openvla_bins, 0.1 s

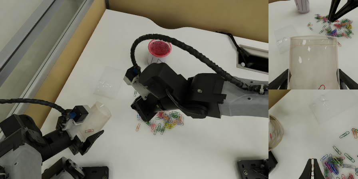R 2 53 523, -58 19 79, 64 -49 59, 6. L -133 105 511, 61 -27 75, 67 68 -30, 83. Camera 592, 2 -44 -90

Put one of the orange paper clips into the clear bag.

127 127 126 126 120 120 8 128 128 128 128 128 128 217
